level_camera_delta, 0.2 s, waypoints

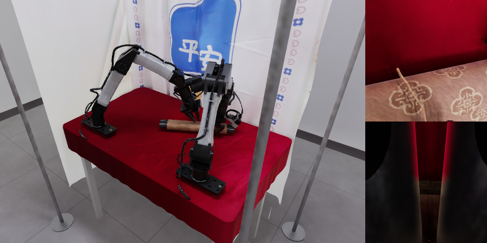R 162 773 1149, -19 98 -1, -10 -3 -99, 93. L 70 727 1167, 37 93 -2, 93 -37 -8, 21. Camera 788, 0 54 84, 100 0 0

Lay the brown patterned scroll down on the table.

R502466499501500500501 L476466501501500507501
